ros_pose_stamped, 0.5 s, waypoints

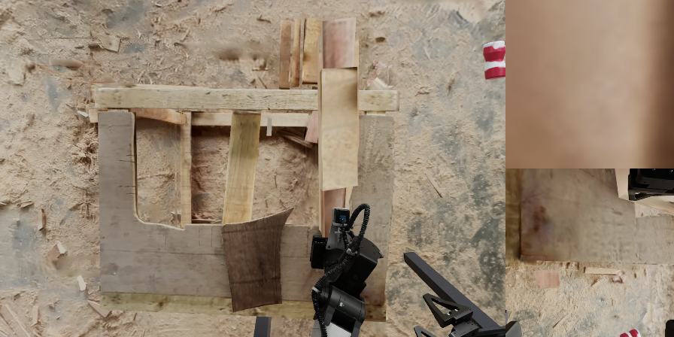R 186 -85 869, 45 40 -80, 89 -18 42, 93. L 351 67 758, 30 -7 -95, -24 -97 0, 57. Camera 597 145 1645, -6 9 -99, -17 -98 -8
right_pose: {position: {x: 0.1859, y: -0.0849, z: 0.8688}, orientation: {x: 0.698, y: 0.641, z: 0.319, w: 0.005}}
right_gripper: {position: 0.0933}
left_pose: {position: {x: 0.3506, y: 0.0668, z: 0.7581}, orientation: {x: 0.980, y: -0.120, z: 0.157, w: 0.018}}
left_gripper: {position: 0.0568}

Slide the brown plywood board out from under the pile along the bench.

right_pose: {position: {x: 0.1866, y: -0.0856, z: 0.8687}, orientation: {x: 0.699, y: 0.640, z: 0.319, w: 0.008}}
right_gripper: {position: 0.0938}
left_pose: {position: {x: 0.3424, y: 0.0738, z: 0.7562}, orientation: {x: 0.983, y: -0.123, z: 0.137, w: 0.005}}
left_gripper: {position: 0.0842}
